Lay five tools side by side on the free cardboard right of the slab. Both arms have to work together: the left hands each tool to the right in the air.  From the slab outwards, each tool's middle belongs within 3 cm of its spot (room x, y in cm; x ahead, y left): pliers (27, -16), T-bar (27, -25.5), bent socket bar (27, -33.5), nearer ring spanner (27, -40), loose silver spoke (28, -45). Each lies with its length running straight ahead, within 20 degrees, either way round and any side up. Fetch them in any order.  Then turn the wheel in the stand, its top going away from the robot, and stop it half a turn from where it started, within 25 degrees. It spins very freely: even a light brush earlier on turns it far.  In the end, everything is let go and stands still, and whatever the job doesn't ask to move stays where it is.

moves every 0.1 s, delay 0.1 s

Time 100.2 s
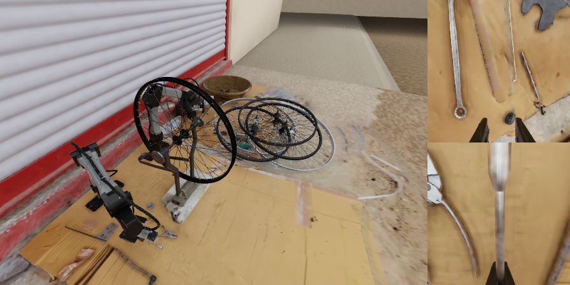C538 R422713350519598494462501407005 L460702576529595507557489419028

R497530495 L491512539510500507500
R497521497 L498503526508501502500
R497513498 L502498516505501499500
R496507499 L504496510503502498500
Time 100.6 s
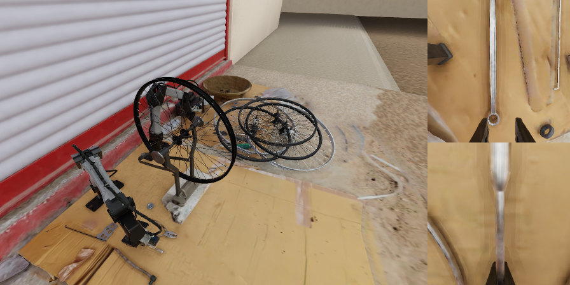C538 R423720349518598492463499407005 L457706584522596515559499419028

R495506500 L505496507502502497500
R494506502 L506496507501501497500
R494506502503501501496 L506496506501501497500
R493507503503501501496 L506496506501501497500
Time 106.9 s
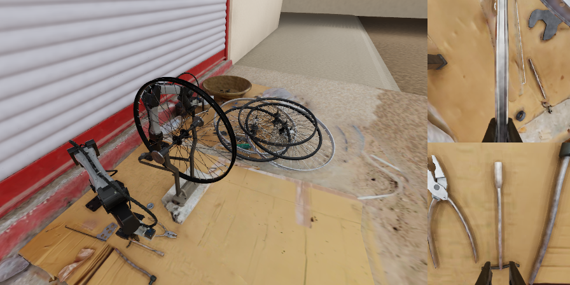C538 R422703349519598493462501408019 L461688573538592508553485416011

R511474510503502488500 L513444426484508485490
R516462514504503483500 L513443426485509484490
R519447519505504476505 L513440427485510483490
R521439521507505472505 L511439428485510483490
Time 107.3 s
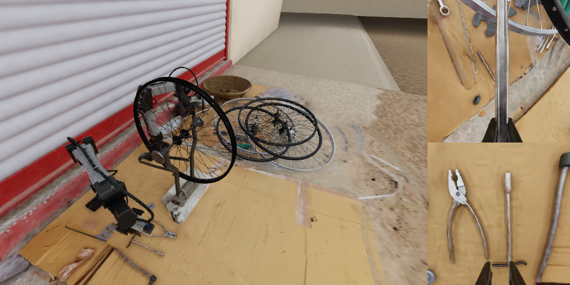C538 R425694352532595495460509409021 L466672551551586493540469414011

R521434523509505470505 L509437429484511483490
R520432522511505469500 L507437429484511482490
R520430522512504468505 L503436429483512482490
R519425521512503467500 L500435429483512482490
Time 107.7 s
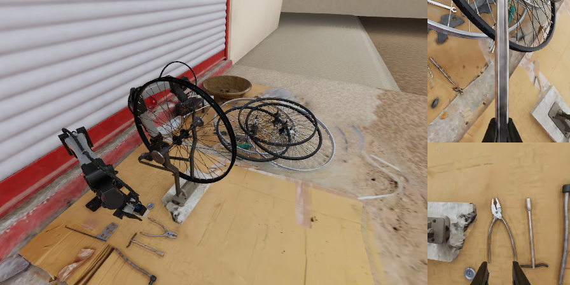C538 R429673359558581499460528413027 L468654530562575476523454414011

R518419522511502466500 L496432432482513482490
R517413523510501465500 L493431433482514482490
R514411525510498465505 L488430436481515483490
R511409527509496466505 L484429436481516483490
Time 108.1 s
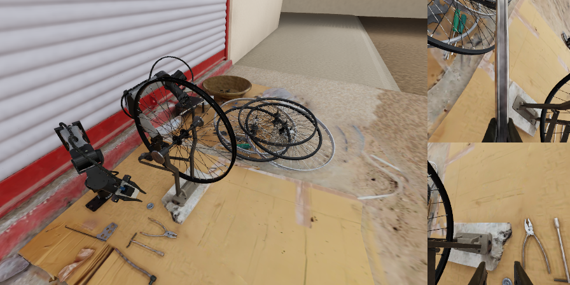C538 R432650367581559505469549419031 L467635510569559458501441420011

R507410529509494467506 L479428439481517484490
R505410532508492469500 L474428441481518484490
R501411536508490471505 L469427444481520484490
R499412538507488472500 L465428446481521485490
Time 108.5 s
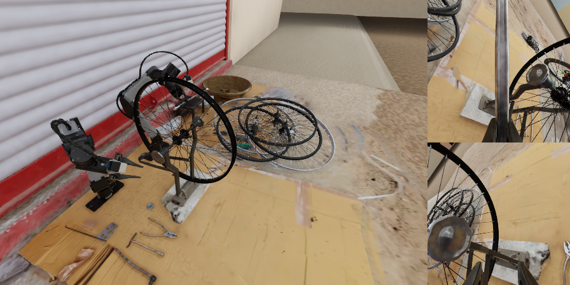C538 R433625377594532513489564424037 L461616492568540438479430432011

R495415542506486474500 L461427450482523485490
R493417547505484476500 L458427452484524484490
R490418551504482478505 L453428456485526484490
R487420553503481479505 L449430458487528484490
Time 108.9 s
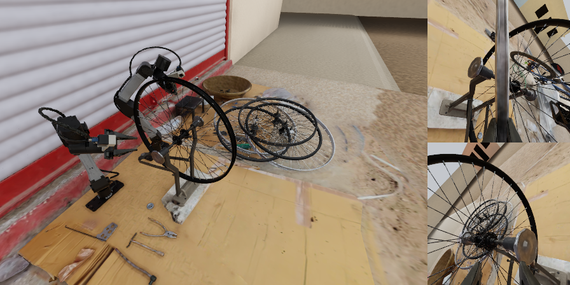C538 R430601391596508527514569429041 L449596477555520419456425451011

R482423554502481480506 L447433463488529484490
R479427554502481481500 L446436466490530484490
R474429554502481482505 L449443470491530485490
R471430554502480482500 L452447474492529486490
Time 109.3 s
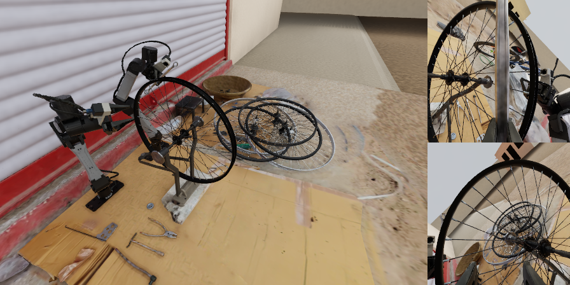C538 R424580408588490546540568438047 L430577465528504404433430477011

R465431554502480482505 L460454476492528487490
R462433553503480482500 L465457477491527488490
R461440546503482483500 L470461474490526489490
R462446540504484484500 L473462472488525489490
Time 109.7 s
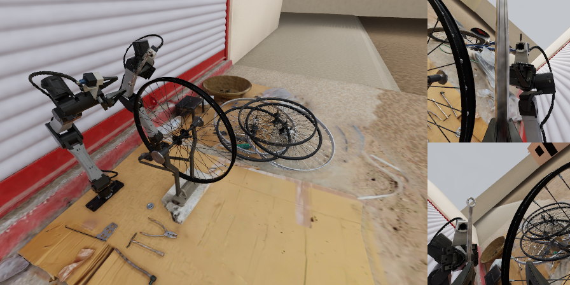C538 R412561426573476564563561451051 L414566457492496400424435509011

R471459526504488487500 L478466471487520490490
R480469517505491490500 L483469471486515492490
R492480506505495494500 L489474476487509494490
R499487500505498496500 L495477480488504495490
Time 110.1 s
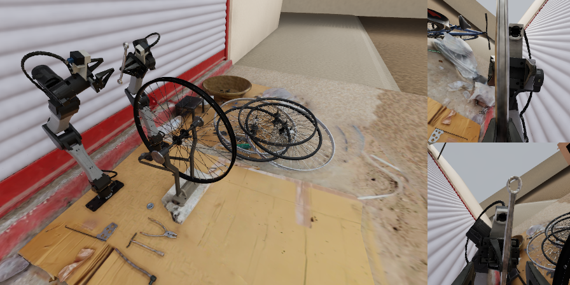C538 R401551436561469573575553460051 L405560446463489408429440536011

R506493494504501498500 L499481491490499496490
R510497491504502499500 L503484496492496496490
R511497491504503499500 L505490499494495497490
R511497491503503499500 L505494501496496498490
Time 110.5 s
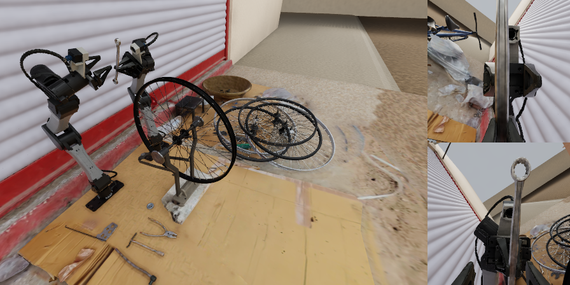C538 R400550437560469573575553461051 L404558444460486409429443540011

R512498491504502499500 L504495501497496498490
R512498490503503499500 L503494501497496498490
R511497491503503498500 L502493502496497497490
R511497491503503499500 L503493502496497497490
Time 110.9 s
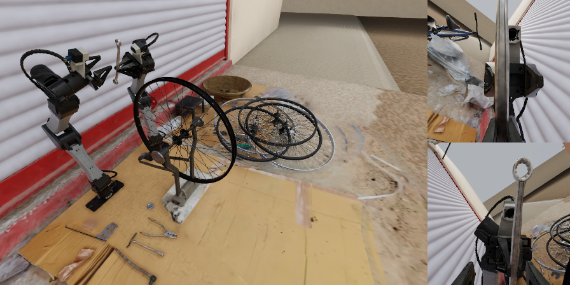C538 R400550437560469573575553461051 L404559444460486409429442540011

R511497492503502498500 L503493501496497497490
R511497491503502498500 L502493501496497497490
R511497491503503498500 L502493501496497497490
R511497491503503499500 L502493501496497497490
R511498491504502499500 L502493501496497497490
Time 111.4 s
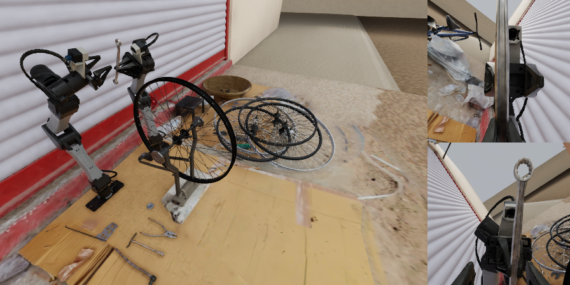C538 R400550437560469573575553461051 L404559444460486409429442540011

R511498491504502499500 L502493501496497497490
R511498491503502499500 L503493501496497497490
R512498491503502499500 L502494501497497498490
R511497491503502499500 L501495501497498498490
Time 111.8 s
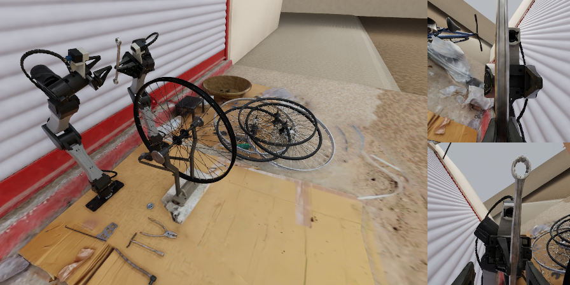C538 R400550437560469574575553461051 L404558444461485409428443540011

R511497492503502499500 L501496501498498499490
R511497492503502499500 L501496502
R511497492503502499500 L500497502
R511497491503503499500 L500497501
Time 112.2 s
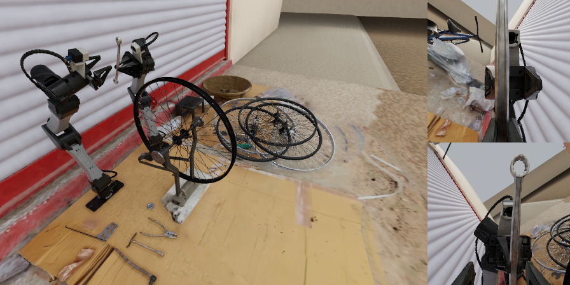C538 R400550437560469573575553461051 L405558444462485409427444539011

R511497491503503499500 L500497502
R510497491503503499500 L500497502
R509497493503503498500 L500497502
R508497493503502498500 L499497502
R508497493503502498500 L500497502
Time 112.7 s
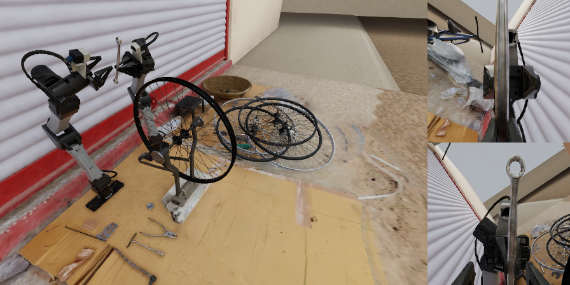C538 R401550436561469573575554461051 L405558444462485409427444539011

R508497493503503498500 L500497502
R508497493503502498500 L499497502
R508497492503503498500 L499497502
R509497492503503498500 L500497501
R508497493503502498500 L499497502
R508497493503502498500 L500498501
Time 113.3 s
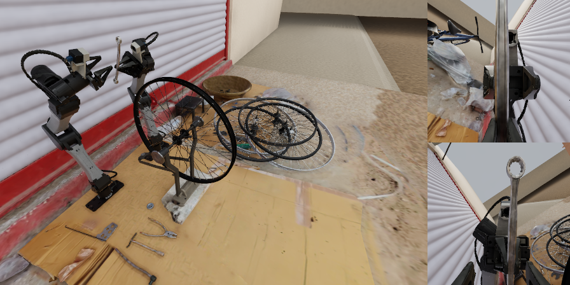C538 R401550436560468573575553461051 L405557444462485409427444540011

R508497493503502499500 L500498501
R508497493503502499500 L500498501
R508497493503502499500 L500498501
R508497493503502499500 L500498501
R508498493503502499500 L500498501
R508497493503502499500 L500498501
R508498494503502499500
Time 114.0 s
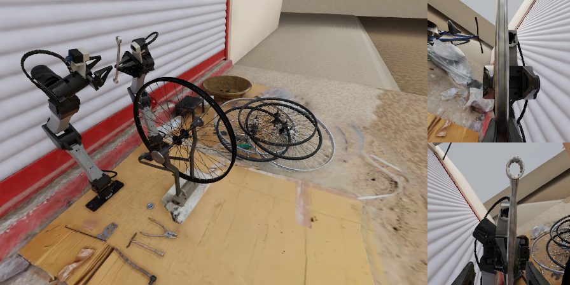C538 R401550436560468573575553461051 L405557444463485409427444539011

R507498494502502499500
R507498494502502499500
R507498494502502499500
R506498495
R506498495
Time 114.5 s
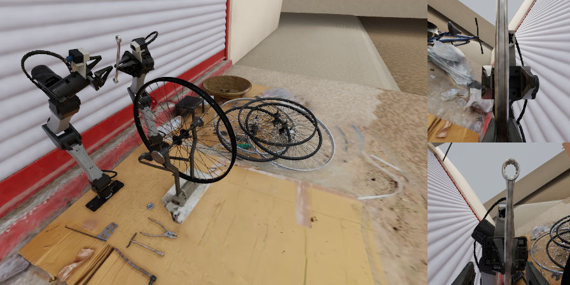C538 R401550436561468573575554461051 L405557444463484409427445539011

R506498495
R505498495
R508498496
R509497498
R513497500
R516496503
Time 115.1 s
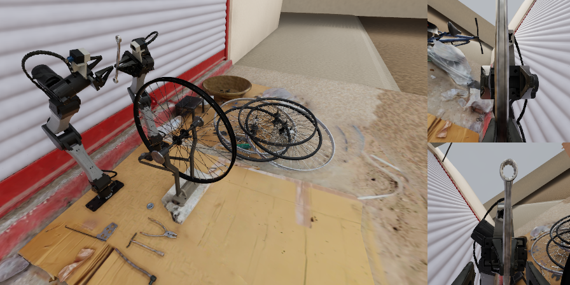C538 R402550437560468573575554462051 L405557444463484409427445540011

R521496504502503499500
R526496504502504499500
R529497505502505500500
R531498506501506501500
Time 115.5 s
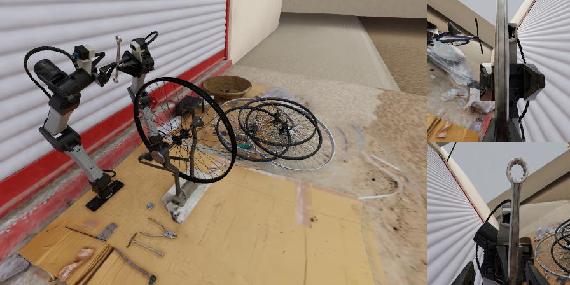C538 R405547441558466574577553465051 L405557444463484409427445539011

R529498506501506501500
R526499505500507501500
R523503501500507502500
R512501499499506500500
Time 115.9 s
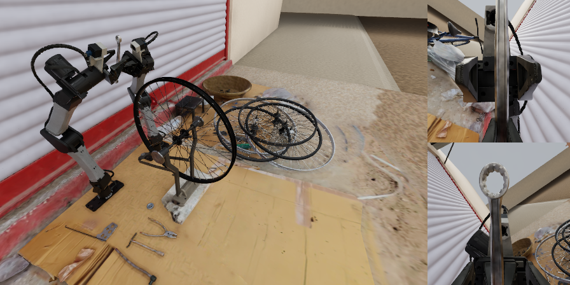C538 R414547444560467573574556464051 L405557444463484409427445539011

R507500497499505499500
R505499498499503498500
R505499498500502498460
R506500499500502498460
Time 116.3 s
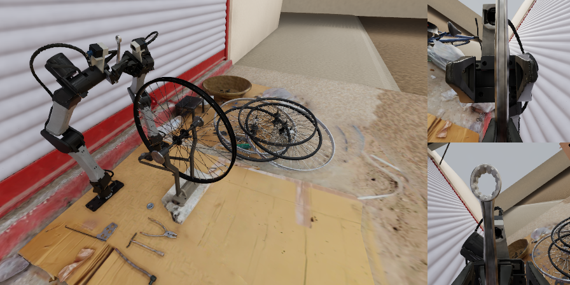C538 R414547443562468571573556462034 L405557444463484409427445539011

R505500499500502498467
R508502498500502499488 L498499501
R508502498500502499490 L498499501
R509502498500502499490 L498499501
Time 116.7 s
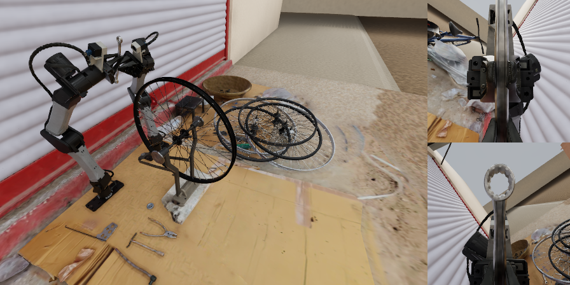C538 R413547443561467572574555462011 L405557444463485408427444539011

R509502498500502500490 L498499501
R509502498 L498499501
R509502498 L498499501
R509502498 L498499501
R509502498 L498499501
R508502498 L498499501
R508502498 L498499501
R508502498 L498499501
R509502498 L498499501
R508502498 L498499501
R508502498
R508502498
R508502497
R508502497
R508502498 L499499501500500499524
R508502497 L500499501500500499524
R508502498 L500500500500500500519
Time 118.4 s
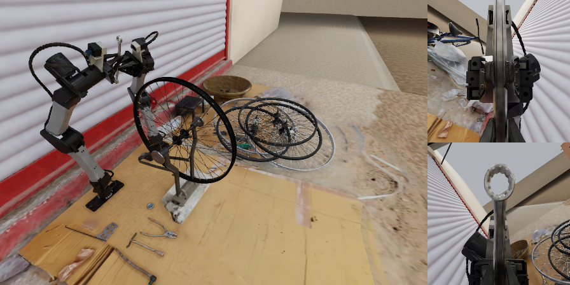C538 R414547443562467571574555461011 L404556445463483408425446539033

R504500498 L501504498
R504500498 L501504498
R504500498 L502504497
R503500498 L501504498
R503500499 L501504498
R503500499 L503505502
R503500498 L505505506
